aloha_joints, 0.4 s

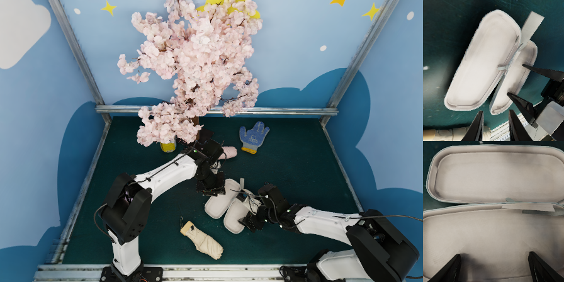R joints 40 79 24 2 -13 -17, 222 -95 20, 33 52 -79, 84 -54 0, 79. L joints -38 105 80 -50 21 -35, 267 10 101, -6 -44 -90, -8 -89 44, 28. Camera -122 67 891, 63 -3 -78, -1 -100 3
[-0.660, 1.837, 1.404, -0.873, 0.374, -0.612, 0.30, 0.706, 1.385, 0.427, 0.033, -0.227, -0.303, 0.87]

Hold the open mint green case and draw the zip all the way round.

[-0.687, 1.998, 1.558, -0.981, 0.378, -0.980, 0.31, 0.707, 1.404, 0.413, -0.042, -0.212, -0.288, 0.88]
